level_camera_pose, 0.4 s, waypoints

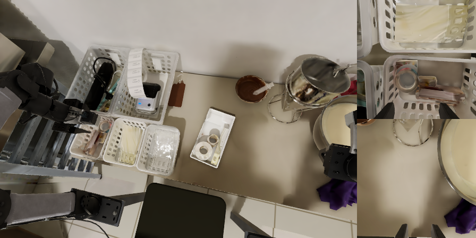R 323 467 70, 9 91 40, 98 0 -20, 26. L -357 540 196, 31 95 -3, -20 4 -98, 49. Camera 671, -9 93 35, 100 10 0
R581617267509591540598500480026 L411635299531595497480504402049

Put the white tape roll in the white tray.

R581617267509591540598500480027 L412637298537593491479499402049
